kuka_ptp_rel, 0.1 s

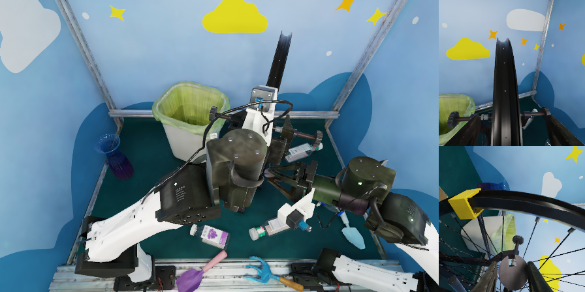R joints 51 50 77 -39 -11 -88, 161 -69 420, 47 85 -24, 20 16 97, 32. L joints -79 92 128 -34 -53 -4, 209 -30 573, 90 -43 1, -43 -90 8, 68. Camera -101 86 870, 61 -4 -79, -3 -100 3

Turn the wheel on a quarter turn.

R: GRIP(27.4)
L: PTP_REL {A1 -0.06, A2 0.14, A3 0.27, A4 -0.27, A5 -0.06, A6 -0.17}
L: GRIP(68.4)
